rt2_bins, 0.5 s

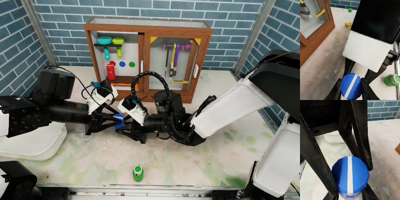R 199 75 107, 16 93 -33, 99 -17 0, 34. L 198 85 150, 30 -82 -49, -94 -35 1, 33. Camera -118 -12 522, 74 -2 -68, 1 -100 3

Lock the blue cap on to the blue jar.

0 128 127 128 128 128 128 255 128 128 122 128 128 128 255
